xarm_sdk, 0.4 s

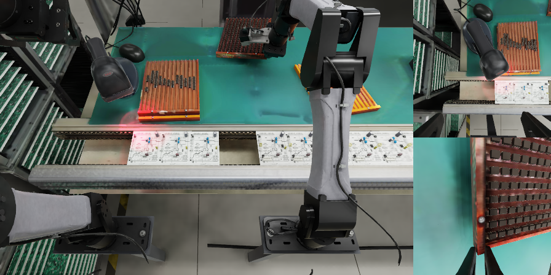R 573 -212 47, 36 5 -93, 92 -16 35, 12. L 269 276 320, 49 1 -87, 1 -100 0, 92. Camera -81 1 569, 52 0 -85, 0 -100 0
right.set_servo_cartesian([573.4, -211.9, 46.6, 159.3, -5.9, 82.2])
right.set_gripper_position(109)
left.set_servo_cartesian([268.8, 275.6, 320.3, -179.7, -29.2, 0.2])
left.set_gripper_position(850)

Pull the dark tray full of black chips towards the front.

right.set_servo_cartesian([532.2, -204.6, 46.8, 160.0, -6.0, 86.7])
right.set_gripper_position(0)
left.set_servo_cartesian([268.8, 275.5, 320.4, -179.7, -29.2, 0.2])
